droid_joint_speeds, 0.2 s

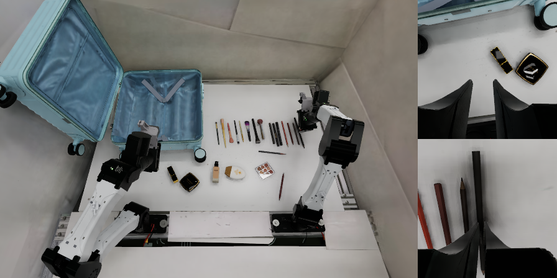R joints -15 121 84 -30 -9 -16, 440 -410 17, 41 5 -91, 6 -100 -3, 7. L joints -22 44 49 -53 -8 -8, 198 248 189, 66 -11 -74, -18 -98 -1, 28. Camera -168 40 965, 51 0 -86, -1 -100 0

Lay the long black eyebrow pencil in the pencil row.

[-0.02, 0.01, 0.01, -0.01, -0.02, 0.01, 1.00, 0.00, 0.00, 0.00, 0.00, 0.00, 0.00, 0.70]
